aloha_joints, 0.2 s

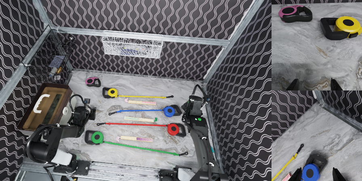R joints -1 71 58 -27 17 40, 367 -363 227, 72 -31 -62, -60 -72 -34, 47. L joints 1 87 20 36 -1 -1, 364 274 66, 86 -6 -51, -6 -100 2, 47. Camera -90 -47 995, 57 3 -82, 9 -100 3
[0.014, 1.510, 0.347, 0.636, -0.011, -0.010, 0.50, -0.017, 1.240, 1.016, -0.463, 0.299, 0.691, 0.49]

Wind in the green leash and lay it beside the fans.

[-0.027, 1.174, 0.480, -0.110, -0.063, -0.114, 0.40, -0.028, 1.145, 1.073, -0.893, 0.250, 0.867, 0.33]
